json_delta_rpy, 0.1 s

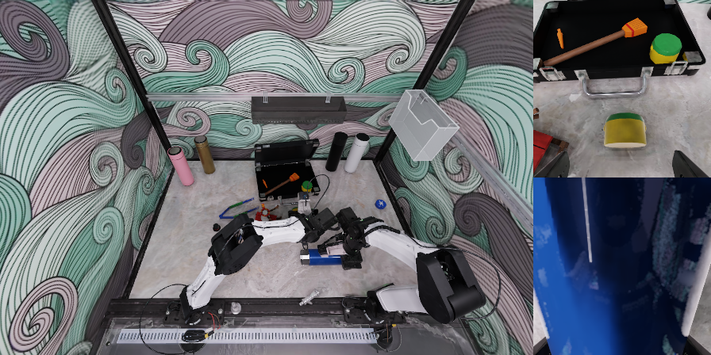R 181 -241 33, 0 1 -100, 100 1 0, 85. L 340 -80 102, 81 6 -58, 8 -100 0, 75. Camera -131 56 876, 65 0 -76, 0 -100 -1

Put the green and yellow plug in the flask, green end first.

{"right": {"grip": 0.51}, "left": {"position": {"x": 1.7, "y": 0.3, "z": -7.1}, "rotation": {"roll": 0.1, "pitch": -0.1, "yaw": -2.2}, "grip": 0.77}}
